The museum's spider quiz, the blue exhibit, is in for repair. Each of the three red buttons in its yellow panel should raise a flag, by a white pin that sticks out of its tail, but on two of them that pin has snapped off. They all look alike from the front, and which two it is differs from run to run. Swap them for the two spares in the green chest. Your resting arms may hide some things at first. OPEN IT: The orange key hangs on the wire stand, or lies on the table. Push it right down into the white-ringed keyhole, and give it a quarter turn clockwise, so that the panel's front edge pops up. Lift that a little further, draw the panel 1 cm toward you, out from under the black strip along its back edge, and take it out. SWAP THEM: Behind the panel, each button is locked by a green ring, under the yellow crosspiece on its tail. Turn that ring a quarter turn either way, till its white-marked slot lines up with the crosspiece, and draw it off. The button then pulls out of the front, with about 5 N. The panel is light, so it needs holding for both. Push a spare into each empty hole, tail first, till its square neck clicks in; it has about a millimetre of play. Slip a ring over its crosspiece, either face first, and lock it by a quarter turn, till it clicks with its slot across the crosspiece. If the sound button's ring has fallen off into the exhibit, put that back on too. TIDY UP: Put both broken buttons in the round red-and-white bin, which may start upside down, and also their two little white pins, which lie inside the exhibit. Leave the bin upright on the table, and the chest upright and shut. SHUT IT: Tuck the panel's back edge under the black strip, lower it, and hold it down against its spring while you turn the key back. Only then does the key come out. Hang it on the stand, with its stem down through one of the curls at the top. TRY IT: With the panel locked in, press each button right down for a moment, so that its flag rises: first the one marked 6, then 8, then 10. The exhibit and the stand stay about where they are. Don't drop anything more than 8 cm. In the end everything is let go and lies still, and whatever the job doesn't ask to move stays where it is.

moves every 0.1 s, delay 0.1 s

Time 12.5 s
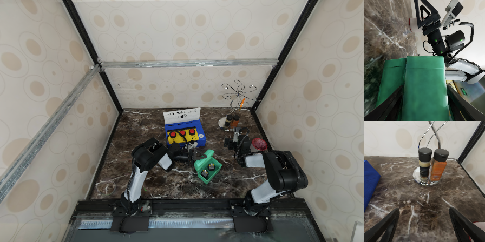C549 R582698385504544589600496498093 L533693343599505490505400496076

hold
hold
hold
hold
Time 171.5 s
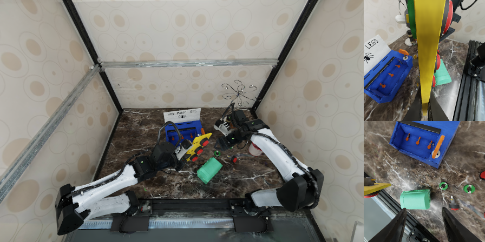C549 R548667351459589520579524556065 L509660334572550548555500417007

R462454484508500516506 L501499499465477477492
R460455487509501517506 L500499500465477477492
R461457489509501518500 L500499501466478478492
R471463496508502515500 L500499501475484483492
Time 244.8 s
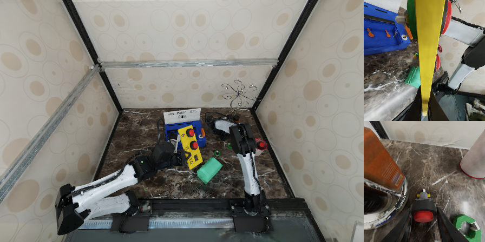C549 R585713400574564520524502403044 L509660335572550548567432470007

R499499501500500500487
R499499501500500501487
R499499501
R499499501
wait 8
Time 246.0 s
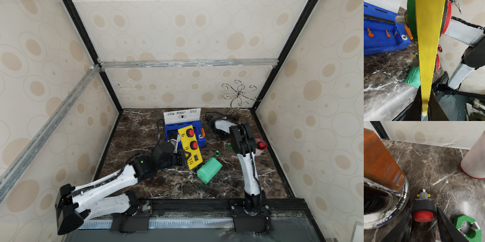C549 R585713400574564520524503403044 L509660335572550548567432470007

hold
R498491499
R496482498500499500490
R493473494500495503490
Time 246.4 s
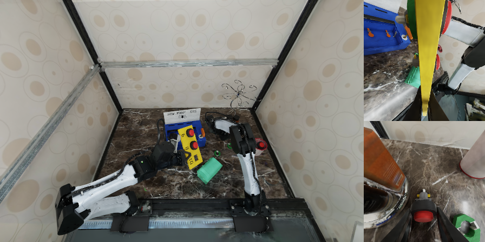C549 R585713400574564520524502403044 L509660335572550548567432470007

R491467490501492506490
R486464482502487510490
R480465480503484514490
R475470477503481516490
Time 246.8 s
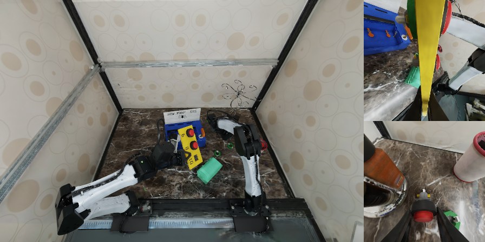C549 R584705395569569523530501405044 L509660335572550548567432470007

R472475477503479518490
R471476474502479518490
R469474472502478519490
R467472470503478519490
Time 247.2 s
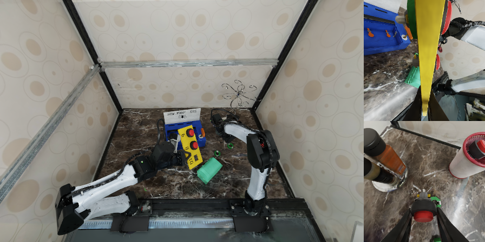C549 R580698386555577532545505411044 L509660335572550548567432470007

R467471467502478519490
R466471464502478518490
R466472462501478518490
R466474457499478518490
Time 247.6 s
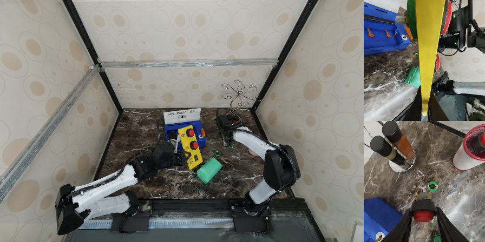C549 R571686374530585544561518423044 L509660335572550548567432470007

R467474455498478517490
R467475454498478517490
R466476452498478517490
R467479455498479516490
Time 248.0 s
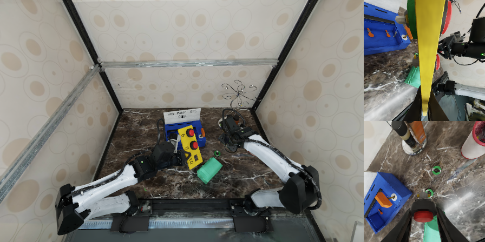C549 R562676361506588548572529437044 L509660335572550548567432470007

R469481458497480516490
R474488467497484513490
R474487468498484513490
R471484467499483514490
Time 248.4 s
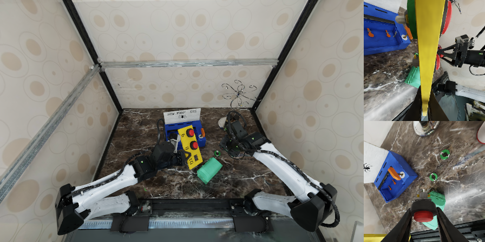C549 R556669351488588546576538448044 L509660335572550548567432470007

R474485472500486513490
R473483472500485514490
R470481472500483515490
R474484478501486513490
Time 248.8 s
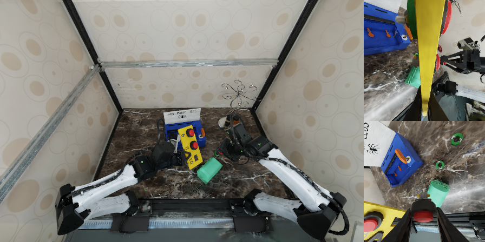C549 R548665340471587540579545459044 L509660335572550548567432470007

R471482477502485515490
R468480477502483517490
R473483482502486514490
R472485483502485515490
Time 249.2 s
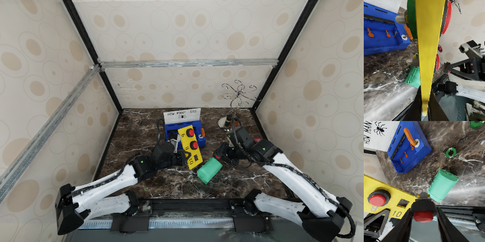C549 R542662333457584533579553468044 L509660335572550548567432470007

R471486485503485516490
R471486487503486516490
R471489490504487515490
R472491493504488514490
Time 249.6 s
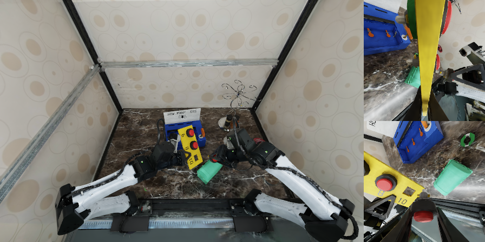C549 R537660328446580527576560476044 L509660335572550548567432470007

R474493495504489513490
R476492496504490512490
R480491498504492511490
R481493500504493510490
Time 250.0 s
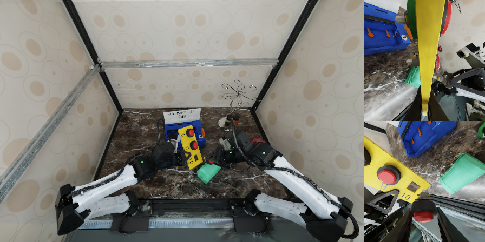C549 R532660326439576522574565481044 L509660335572550548567432470007

R482496502504494509490
R482498502504494508490
R482499503504494508490
R484497502504495507490
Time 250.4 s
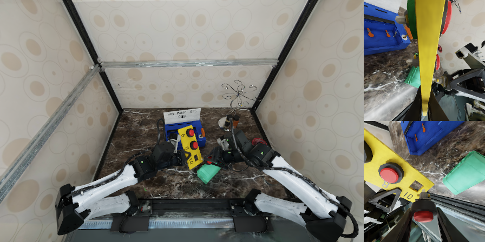C549 R530660326436574520572567483044 L509660335572550548567432470007

R486495502504496507490
R488494502504496506490
R489494502504497506490
R490495501504497506490
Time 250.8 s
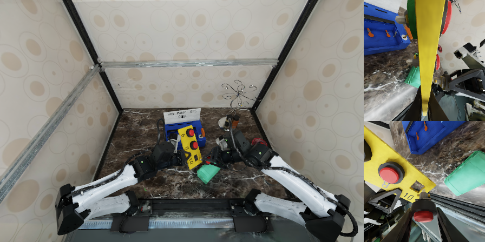C549 R529660326435573520572568484044 L509660335572550548567432470007

R490495501504497506490
R491494501503497505490
R494493502503498504490
R496494501503499503490
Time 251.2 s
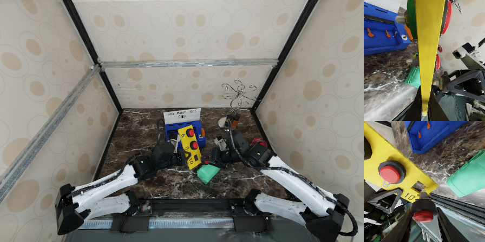C549 R527661327432571519570570486044 L509660335572550548567432470007

R498496501
R499498500
hold
R501502500
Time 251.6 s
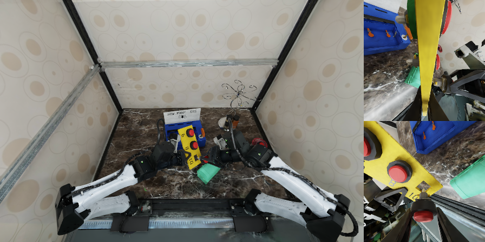C549 R526659327430569520568572489044 L509660335572550548567432470007

R501502500
R501502500
R501502500
R501502500
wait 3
R499503501
R497504502
R495505503499501500490
R493505505
R493505507
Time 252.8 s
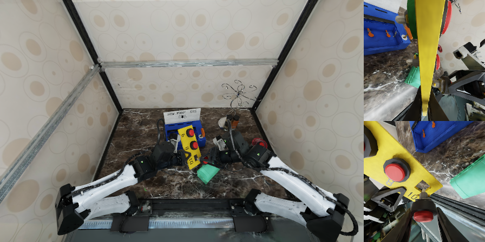C549 R525660326431569519569572489044 L509660335572550548567432470007

R492504507
R492503508500503501490
R494502507500503501490
R496500506500503501490
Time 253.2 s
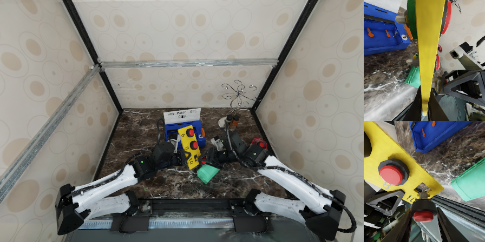C549 R523662327431570519569572489044 L509660335572550548567432470007

R498500505
R498499504
R498500503
R498500503
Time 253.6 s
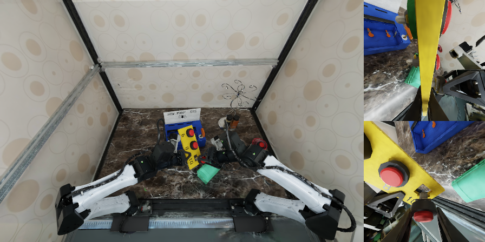C549 R523662328431569520568572488044 L509660335572550548567432470007

R498500503
R499500502
hold
hold
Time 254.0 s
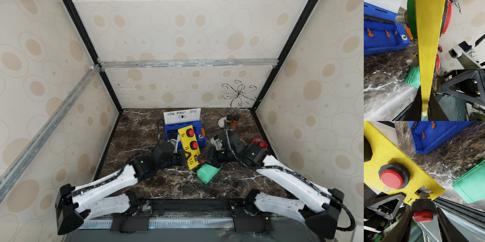C549 R522662328431569521568572487044 L509660335572550548567432470007

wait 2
R500500502
R500501503
R499502504
R498503504
R498503504500498500490
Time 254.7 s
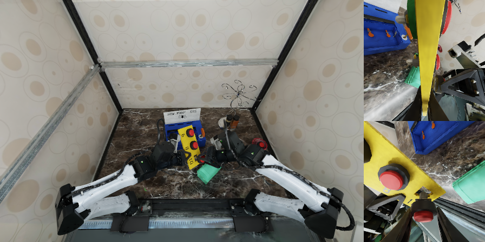C549 R522662329431569521568572487044 L509660335572550548567432470007

R499503504
R500502503
hold
hold
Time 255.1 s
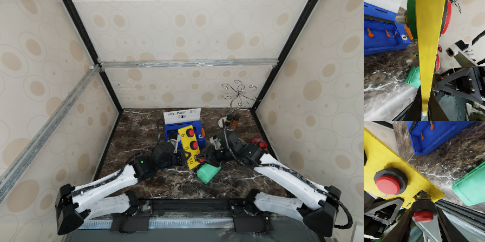C549 R522664330432570521569571486044 L509660335572550548567432470007

hold
R498500500
R496501500
R495502500
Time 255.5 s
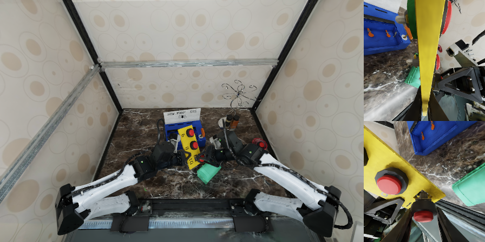C549 R522663330431570521569572487044 L509660335572550548567432470007

R494504501
R496503502498502502490
R498503502497503502490
R499501501493507505490
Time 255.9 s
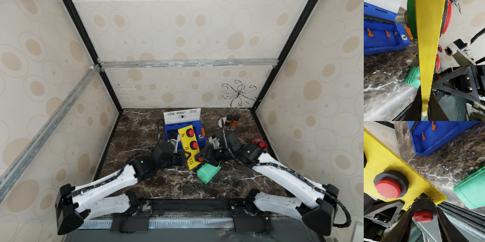C549 R521664331431569521568572487044 L509660335572550548567432470007

R499500501489511507490
R499499500486514510490
R499496500484516512490
R499495500483518513490
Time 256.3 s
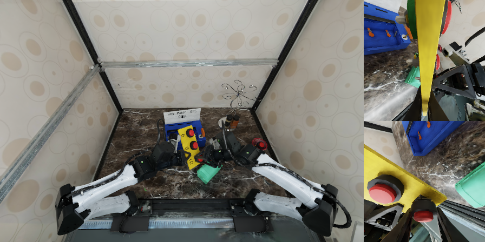C549 R520666331429567521563574475044 L509660335572550548567432470007

R499495500482518513490
R498495499482518513490
R498495499481518513490
R497494499481518514490
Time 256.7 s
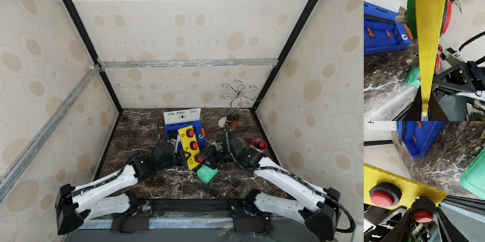C549 R520666331426564523550574456044 L509660335572550548567432470007

R497494500481518514490
R497494500484516513490
R497493501486515512490
R498493501490510509490
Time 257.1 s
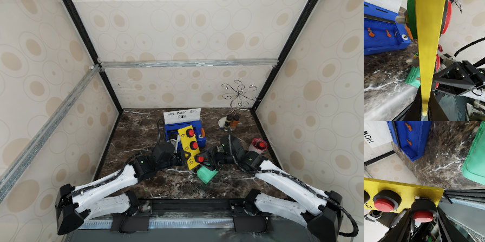C549 R520666331423559525531569435044 L509660335572551548567433470007

R498494500494506506490
R498495500497504503490
R499496500498503502490
R500497500
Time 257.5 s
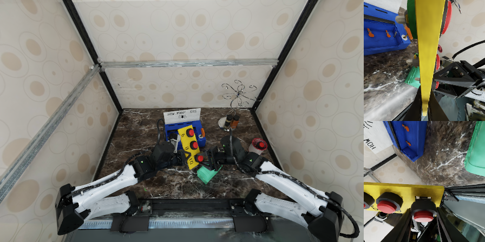C549 R520665331422556526524566429044 L509660335572550548567432470007

R500497500
R500497499
R500498500
hold
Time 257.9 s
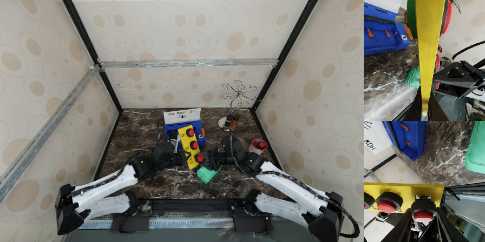C549 R520665331421556526522565428044 L509660335572550548567432470007

hold
hold
hold
hold
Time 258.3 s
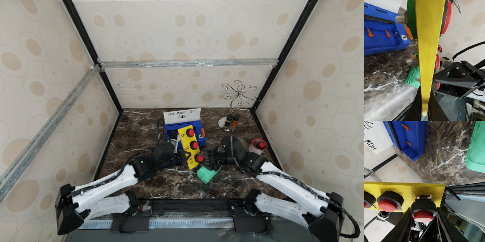C549 R520664331421556527522566428044 L509660335572550548567432470007

hold
R500501502501500500490
R499502503
R499503504501501500490
R500503503
R500504503
R500503502
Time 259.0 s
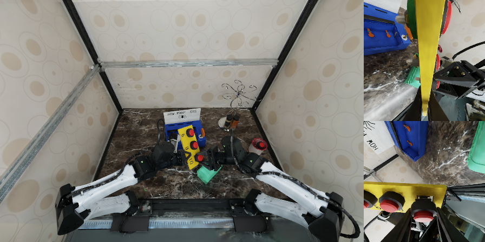C549 R519664332421555528521567428044 L509660335572550548567432470007

R500503501
R500504501
R500504501
R500503501
R500503501
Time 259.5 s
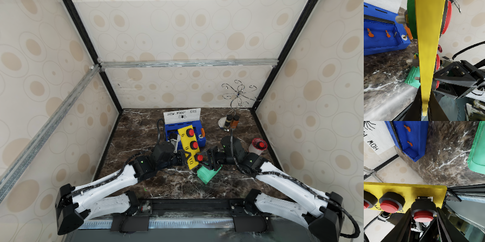C549 R519665332421555528521567429044 L509660335572550548567432470007

hold
hold
hold
hold
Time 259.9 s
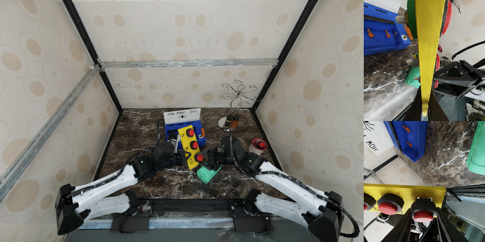C549 R519665332422555528521566428044 L509660335572550548567432470007

hold
R500500498500500500507
R499500497
R499501496501501500500
R498501495
R498500496
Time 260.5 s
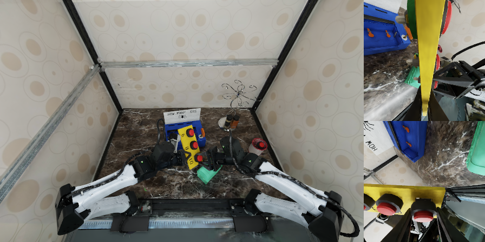C549 R519666332422556528521566428044 L509660335572550548567432470007

R498500497
R498501500500501500500
R498501502
R498502503498500501500
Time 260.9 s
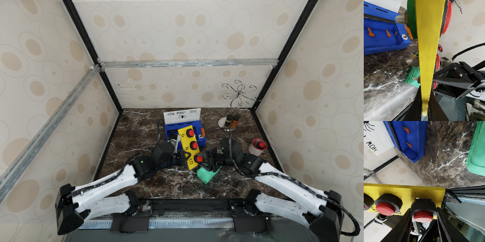C549 R519666331422556530521567429045 L509660335572551548567433470007

R497503503497499501500
R497503503496496501500
R497503503495495502500 L502498499
R497502502494493502500 L503497499
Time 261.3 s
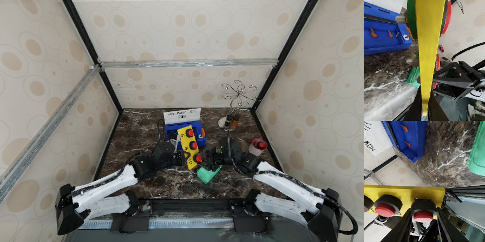C549 R518667332421555527521566427045 L508661335570552549569433471007

R498502502494492501500 L503496499
R498501501495493500500 L504495499500501497492
R499501500496494500500 L504495498500501497492
R500501499497496499500 L505495497500502497492
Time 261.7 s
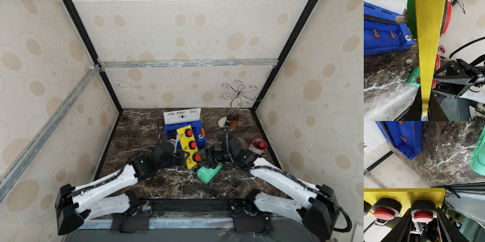C549 R517668333418554519524562425045 L507662336569552550570434472007

R500500499498497499500 L505495497500502497492
R501500499499498498500 L505495498500502497492
L505495498500502497492
L504495498501502497492
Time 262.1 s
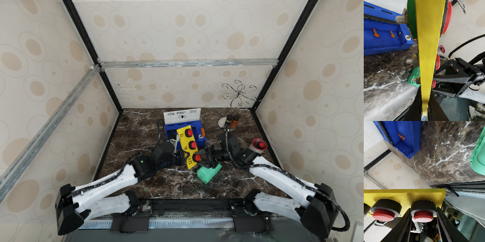C549 R517668333418554516525561425045 L507662336570552549570434472007

L504496499
L503496499
L503496499
L502495499
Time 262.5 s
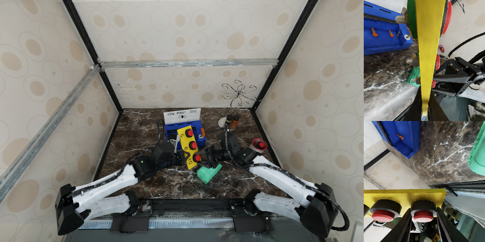C549 R517668333418555515527560425045 L508662335570552549569433471007

L502495499
L502495499
L502495500
L502496500
L502496499
L502496500
L502496500
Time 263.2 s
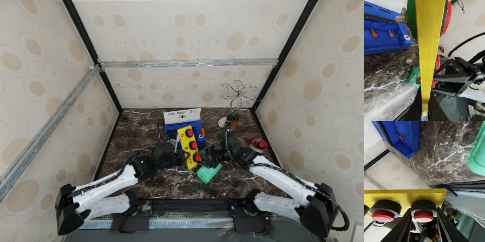C549 R517668333418556515527560425045 L508662335570552549569433471007

R498500501 L502496499
R497501500500499500500 L501496499
R496502500 L501496500
R496502501 L502496500
R497501501 L502495499
R497500500 L502494499
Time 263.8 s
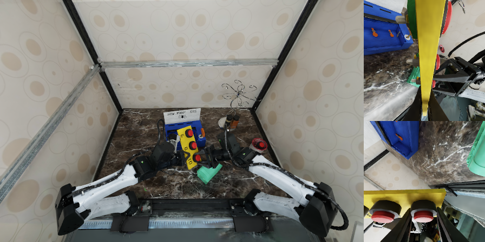C549 R517669333418556515527559424045 L508662335570552549569433471007

R497500500 L502494499
R497500500 L502494499
R497500500 L502494499
R497500500 L502494499
R497500500 L502495499
R497500500 L502495499
R497500500 L502495499
R497500500 L502495500
R497500500 L502495500
R497500500 L502495499
R497500500 L502495500
R497500500501500501519 L502495500
R497500500501500501519 L502495500
R497500500501500501512 L500497500
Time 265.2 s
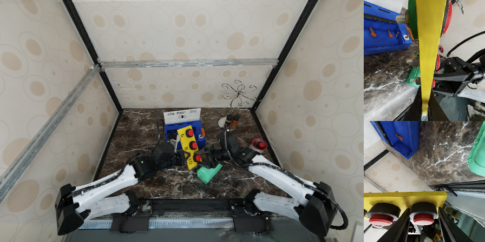C549 R517668333418556515527560425057 L508661335571551549568433471007

R498501500 L500498501
R498501499 L500498501
R498501500 L500498501
R501499500 L500498501
R503498500500501500500 L500498501
R506495499501502499500 L500498501
R509492497 L500498501
R512489496501503498500 L500498501
R513488497501503497500 L499500502
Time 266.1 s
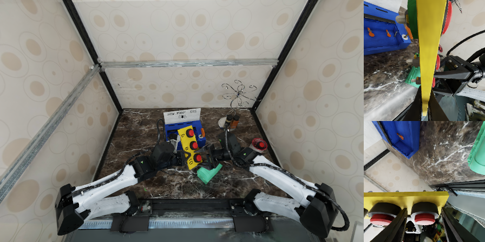C549 R517668333418556515527560425063 L509661335572550548567432470007

R515488496501503497500 L497503503499497502493
R517488494501502497500 L495507503499497503493
R519488492500501497500 L494510504498496504493
R520488492500501497500 L492514505498495505493
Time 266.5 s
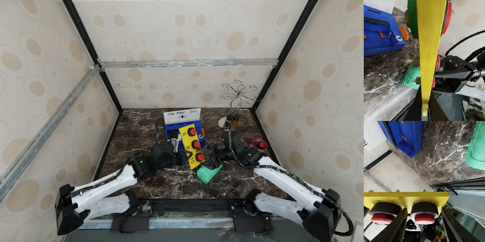C549 R519664332419556517526561425063 L511657334576546546563430467007

R516493492499501497500 L490518505497495507493
R511495492 L489521504497495509493
R508495493 L488524503497496510493
R506493495 L489523503497496509493
